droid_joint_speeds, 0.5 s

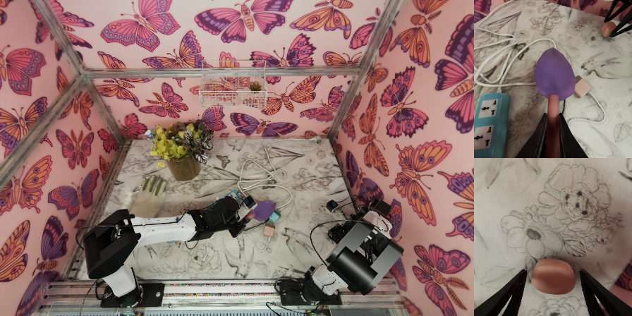R joints -48 85 44 -42 -16 -78, 205 -455 30, 30 11 -95, 50 -86 6, 78. L joints -59 100 56 1 0 0, 236 -92 84, 37 -64 -67, -86 -51 1, 18. Camera -120 -58 888, 63 0 -77, -1 -100 -1

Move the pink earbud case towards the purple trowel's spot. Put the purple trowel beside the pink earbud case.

[0.01, -0.20, 0.25, -0.42, -0.01, 0.06, 0.17, -0.11, 0.35, 0.41, -0.06, -0.01, -0.01, 1.00]
